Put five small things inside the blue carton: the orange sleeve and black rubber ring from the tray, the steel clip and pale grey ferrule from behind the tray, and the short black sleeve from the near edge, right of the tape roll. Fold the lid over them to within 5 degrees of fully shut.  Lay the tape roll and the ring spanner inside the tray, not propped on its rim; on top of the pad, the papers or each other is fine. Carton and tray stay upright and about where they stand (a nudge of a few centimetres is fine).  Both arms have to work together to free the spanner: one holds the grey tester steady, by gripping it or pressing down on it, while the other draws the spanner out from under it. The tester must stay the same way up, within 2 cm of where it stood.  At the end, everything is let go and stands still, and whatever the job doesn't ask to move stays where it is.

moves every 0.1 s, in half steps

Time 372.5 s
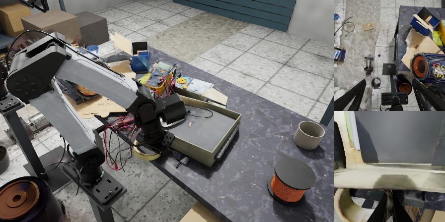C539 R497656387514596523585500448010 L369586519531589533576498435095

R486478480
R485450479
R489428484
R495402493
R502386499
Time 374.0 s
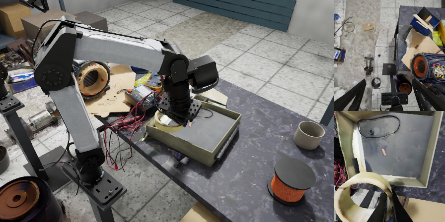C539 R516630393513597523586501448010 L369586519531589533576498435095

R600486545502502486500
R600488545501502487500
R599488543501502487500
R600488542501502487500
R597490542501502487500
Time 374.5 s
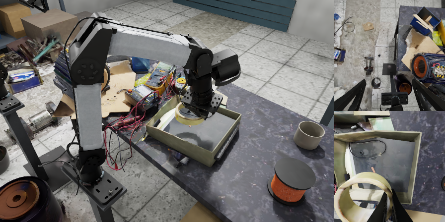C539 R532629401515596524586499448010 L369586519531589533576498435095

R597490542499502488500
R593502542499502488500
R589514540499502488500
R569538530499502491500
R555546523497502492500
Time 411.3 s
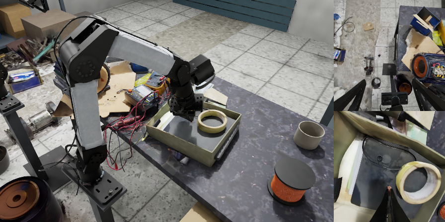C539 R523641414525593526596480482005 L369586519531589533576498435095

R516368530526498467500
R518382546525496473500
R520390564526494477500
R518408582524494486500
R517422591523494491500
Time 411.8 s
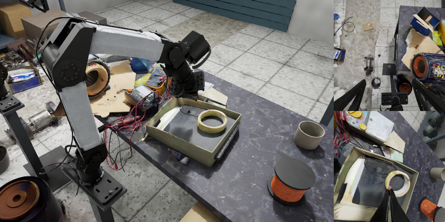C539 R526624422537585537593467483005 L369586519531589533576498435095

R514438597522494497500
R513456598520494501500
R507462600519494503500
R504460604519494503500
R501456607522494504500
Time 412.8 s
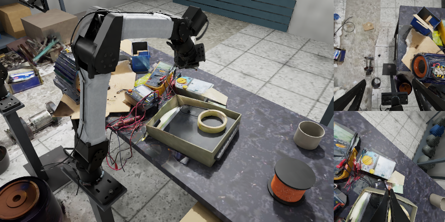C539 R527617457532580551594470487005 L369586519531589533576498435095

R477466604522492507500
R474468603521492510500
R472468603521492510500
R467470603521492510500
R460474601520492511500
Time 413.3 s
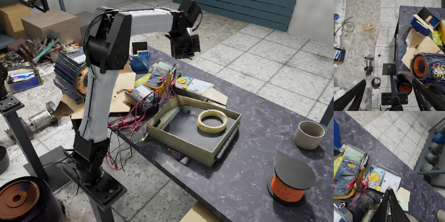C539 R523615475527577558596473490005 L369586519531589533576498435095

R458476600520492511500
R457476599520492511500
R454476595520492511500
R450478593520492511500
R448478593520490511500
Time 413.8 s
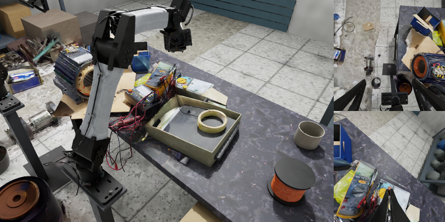C539 R515616491522574563597477494005 L369586519531589533576498435095

R445480592520490511500
R443478593521490512500
R439480591519490513500
R437480588519490513500
R432482584519490513500
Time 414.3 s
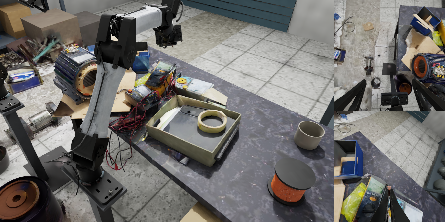C539 R504617507515571569598481499005 L369586519531589533576498435095

R430486581516490513500
R428486579518490515500
R426486579518490515500
R423490571516490516500
R422490569516490516500
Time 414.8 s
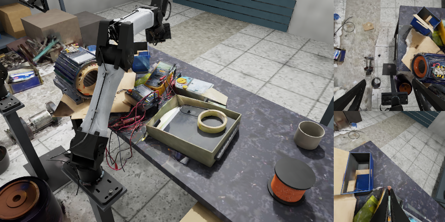C539 R492619520507568573599486503005 L369586519531589533576498435095

R416490566516490516500
R415492564516490516500
R416496561513490515500
R416500561513490515500
R423514551510490515500
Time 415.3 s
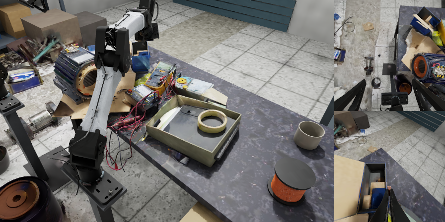C539 R477622530500565576599491508005 L369586519531589533576498435095

R428530540504492517500
R446542531500494514500
R461542527502496513500
R473530517501496512500
R480522514502496510500
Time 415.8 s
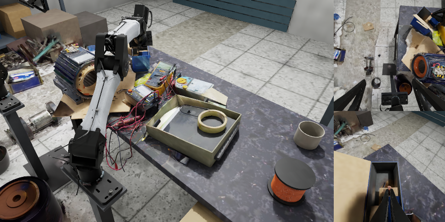C539 R470633534495568573599495511005 L369586519531589533576498435095

R482518513501496509500
R484518511501496509500
R484516511503496508500
R482510510503496508500
R485506510503496508500
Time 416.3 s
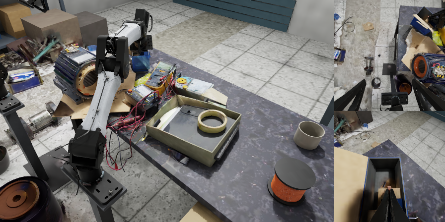C539 R470638534495570572599496511005 L369586519531589533576498435095

R484506511503496508500
R484510511503498508500
R484508509503498508500
R484502509503498508500
R484500509503496508500
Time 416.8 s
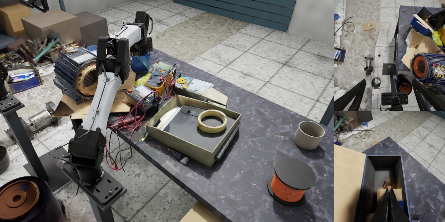C539 R469641534495571571599497511005 L369586519531589533576498435095

R484498509505496507500
R484496509505496507500
R484494509505496507500
R484490509505496507500
R484490509505496507500
R484490509505496507500
R484490509505496507500
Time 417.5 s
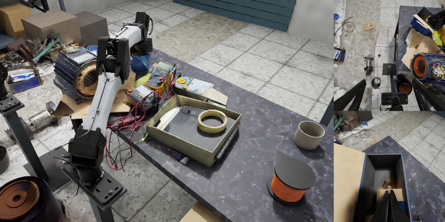C539 R469642534494571570599497511005 L369586519531589533576498435095

R484490509505496507500
R487492509505498507500
R489494508503498505500
R491496504
R495496503
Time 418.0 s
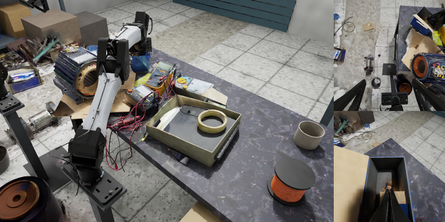C539 R468641535492570571599500512005 L369586519531589533576498435095

R497498502
hold
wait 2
R498498501501500502514
R498498501500500500509
hold
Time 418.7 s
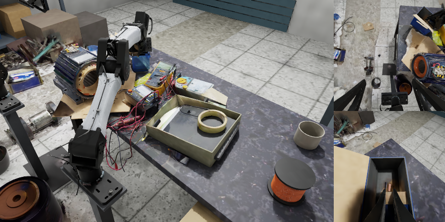C539 R468641535491569572599500512016 L369586519531589533576498435095

hold
hold
hold
hold
R500476500504500499500
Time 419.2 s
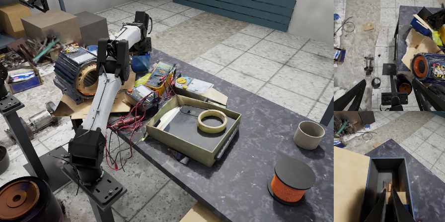C539 R467641535491569572599500512015 L369586519531589533576498435095

R501450502509500499500
R501412502515500497500
R501372502522500497500
R516346491525504494500
R516356491523504494500
R529354485523506494500
R552386476516510491500
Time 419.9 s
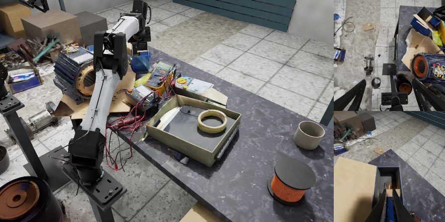C539 R467626534492564576599498512015 L369586519531589533576498435095

R570414461506514491500
R591434449500518490500
R600444440496520488500
R595456434494520487504
R587458432491518487500
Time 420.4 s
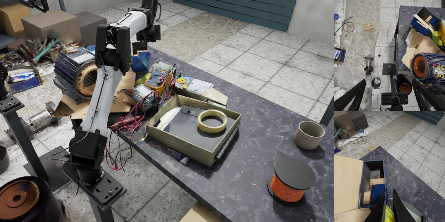C539 R482622526501568573600496502017 L369586519531589533576498435095

R580458430491516487500
R579460428491516487500
R579462421489516488500
R578462419489516488500
R575462416489516488500
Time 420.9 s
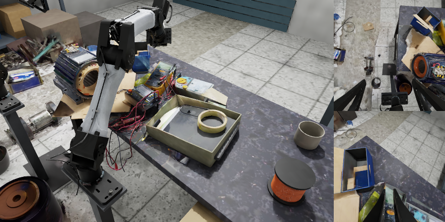C539 R495623514509574566600493493018 L369586519531589533576498435095

R570464412488516486500
R566466410488516486500
R564466409488516486500
R561468406488514489500
R559468406488514489500
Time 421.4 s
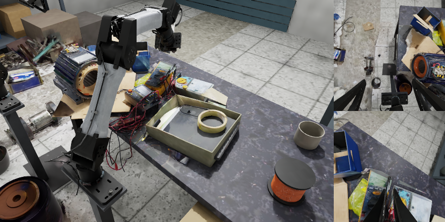C539 R506624499517580557598490485018 L369586519531589533576498435095

R556472402488514489505
R552474400485514489505
R547474399485514489500
R544474399485514489500
R539478395484514491500
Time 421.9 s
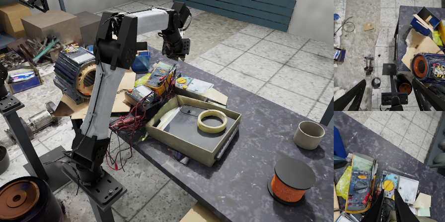C539 R515625483523585547596486478022 L369586519531589533576498435095

R537478392484514491500
R534480391484514491500
R530482389483512493500
R525482390483512493500
R523484389483512493500
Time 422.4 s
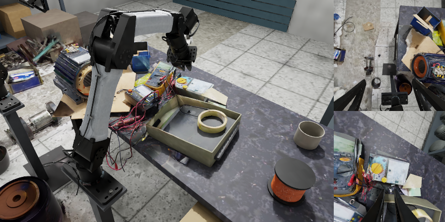C539 R521626465527589536594483471022 L369586519531589533576498435095

R519486387481512494500
R516488386481512494500
R512490387481510494505
R508494385479510495505
R504506390477510499500
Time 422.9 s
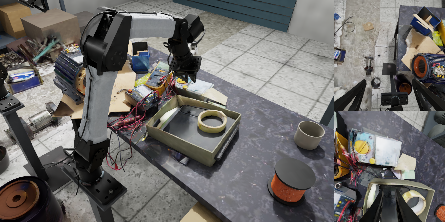C539 R523628447529593524592480466027 L369586519531589533576498435095

R500518395477510502500
R497536412475506506500
R494542429476504507500
R494536446480502507500
R494540456480500507500
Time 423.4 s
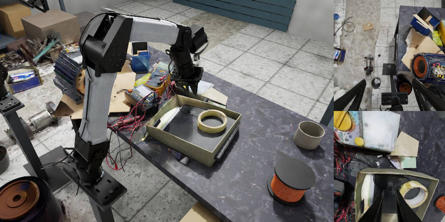C539 R524634437526596513591481464027 L369586519531589533576498435095

R493546461481500508500
R492546464481500508500
R493540466483500507500
R494532467485500506500
R494524467486500505500
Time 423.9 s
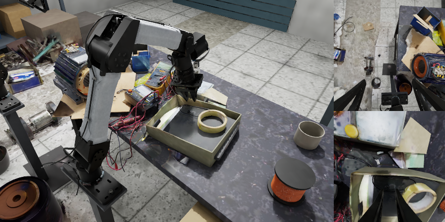C539 R523640436522597509592482465027 L369586519531589533576498435095

R494524467488500504500
R494524467486500505500
R494526467486500505500
R495524469488500504500
R497516471490500502500
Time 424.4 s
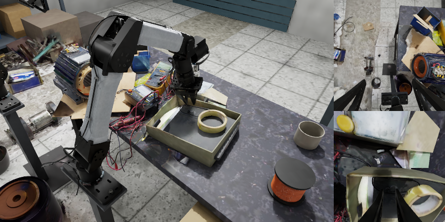C539 R523643435520598506592484466027 L369586519531589533576498435095

R497510471491500501500
R498508472491500501500
R496508473491500501500
R496508473491500501500
R496508473491500501500
R496508473491500501500
R496508473491500501500
R497508475491500501500
R496504481493500500500
R498498490
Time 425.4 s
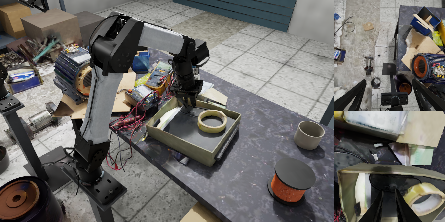C539 R523644432519598503592483466027 L369586519531589533576498435095

R498498494
R498496497
R498496497
R498496497
R498496497
R498496497
R498496497
R498496497
R497496500
R497496500
R500496500
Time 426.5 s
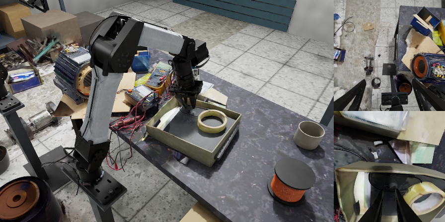C539 R522645431519598501593483466027 L369586519531589533576498435095

R500496500
R501494502
R501494502
R500500503
R500506503500500503500
R501508504
R502512506
R503516508498500504500
R502520506
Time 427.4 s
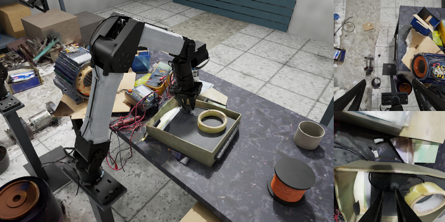C539 R522646431517598500593483467027 L369586519531589533576498435095

R502520506
R503512508500500503500
R503512508
R503514508
R503514508500500503500
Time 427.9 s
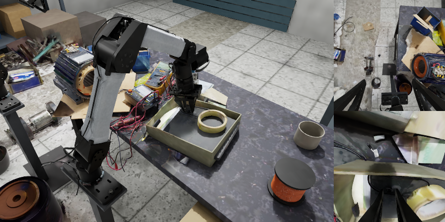C539 R521648430516599498593484467027 L369586519531589533576498435095

R503516508
R502516506498500504500
R502516506
R502516506
R502518506498500504500
R502522506
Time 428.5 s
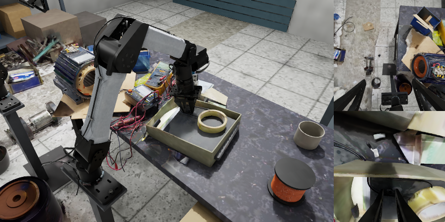C539 R521649430515599497593485467027 L369586519531589533576498435095

R500500500500500500500
hold
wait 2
R500502500500500500495
R500502500500500500495
R500502500500500500494
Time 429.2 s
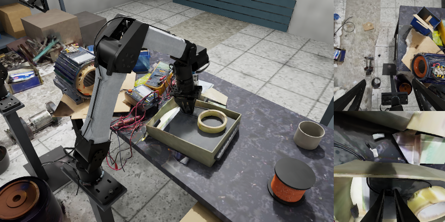C539 R521649430516599497593484467022 L369586519531589533576498435095

R498502501501500502494
R498502501501500502494
R498502501501500502494
R498502501501500502494
R498502501501500502494
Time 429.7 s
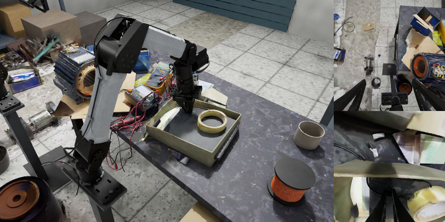C539 R521649430516599497593484467013 L369586519531589533576498435095

R498502501501500502495
R498502501501500502495
R498502501501500502495
R498502501501500502507
hold
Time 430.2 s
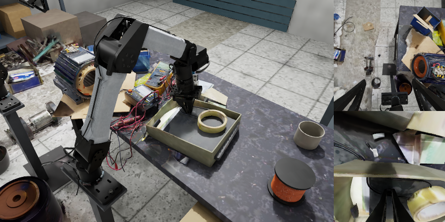C539 R521649430516599497593484467013 L369586519531589533576498435095

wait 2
R502482503505500497500
R505460507509500491500
R507430510515500487500
R511400512522500480500
R512372524529500475500
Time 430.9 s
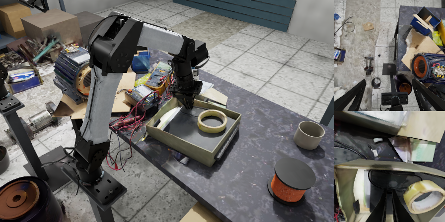C539 R522642431520598502592481466013 L369586519531589533576498435095

R509364530532498473500
R505384550530496477500
R506400569530494479500
R504422590529490485500
R500436602528488488500
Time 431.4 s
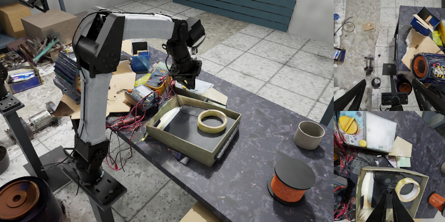C539 R523626438531594517591476467013 L369586519531589533576498435095

R499452608529490492500
R500468612527490493500
R496480613525490497500
R492480615525490497500
R491474616527490496500
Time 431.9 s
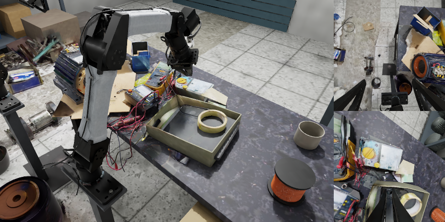C539 R521623455530591529593478472013 L369586519531589533576498435095

R487470618528490498500
R484472616528490498500
R481472616528490498500
R476476612526490499500
R474474613527490501500
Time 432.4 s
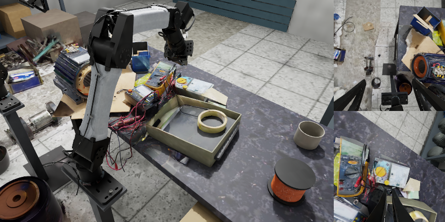C539 R517622473527587540596481478013 L369586519531589533576498435095

R470474614527490501500
R466476612527488501500
R460476611527488501500
R458476607528488502500
R455476607528488502500
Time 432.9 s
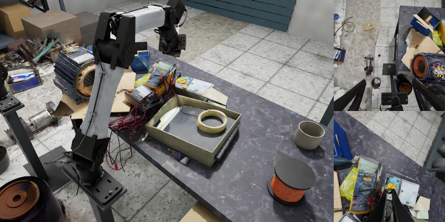C539 R510622490522584550597484484013 L369586519531589533576498435095

R452474606528488502500
R449474606528488502500
R444474605528488505500
R442476602528486505500
R439476598528486505500
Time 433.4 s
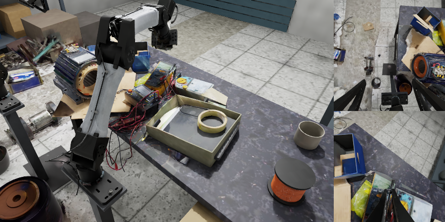C539 R500622505515579560599488491013 L369586519531589533576498435095

R434478595526486506500
R431476594526486506500
R428476592526486506500
R427478588526486506500
R423478583527486508500
